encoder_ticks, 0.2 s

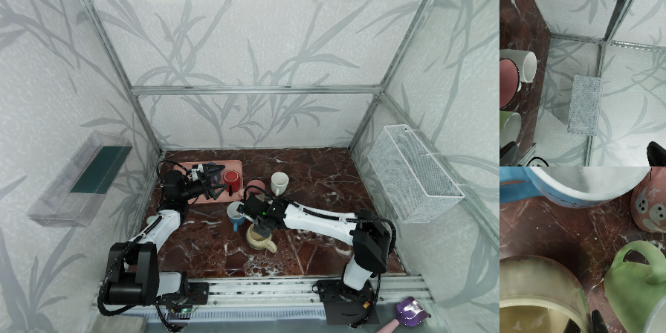R joints 60 100 75 -50 15 -5, 226 -6 103, 35 7 -94, 84 -47 27, 7. L joints -2 76 39 30 55 -92, 350 149 256, 51 -86 -7, 15 1 99, 96. Camera -128 51 889, 64 -1 -77, -2 -100 0
2728,3182,2903,1479,2222,1988,7,2028,2916,2497,2394,2675,999,96

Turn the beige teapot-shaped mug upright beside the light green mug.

2728,3197,2858,1553,2219,1986,0,2028,2916,2497,2394,2675,999,96
